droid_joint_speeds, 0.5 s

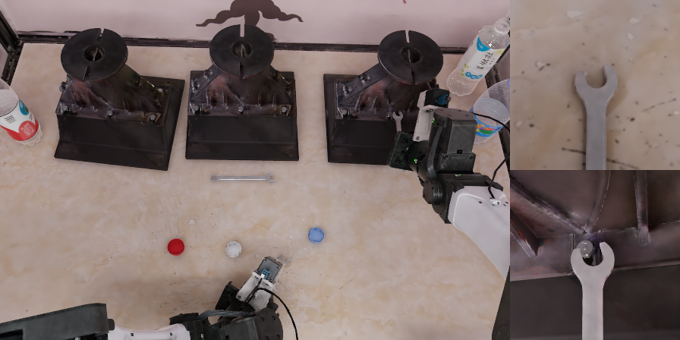R joints 1 95 52 1 -5 11, 442 -290 109, 75 8 -66, -6 -98 -19, 8. L joints -76 103 35 19 -30 -31, 175 -31 13, 64 -42 -64, -54 -84 0, 8. Camera 2 1 873, 43 -1 -90, 1 -100 2

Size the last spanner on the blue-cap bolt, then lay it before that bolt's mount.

[0.00, 0.08, -0.06, 0.15, -0.02, 0.01, 1.00, 0.00, 0.00, 0.00, 0.00, 0.01, 0.00, 1.00]
